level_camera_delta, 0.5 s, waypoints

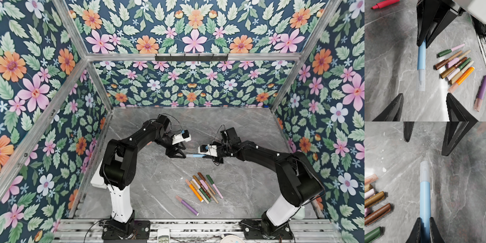R 113 811 436, -70 69 18, 2 -24 97, 14. L 0 782 440, 75 65 -15, 0 -23 -97, 56. Camera 903, -1 77 64, 100 1 0

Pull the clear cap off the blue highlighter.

R492505492499497502486 L514539491495500507501
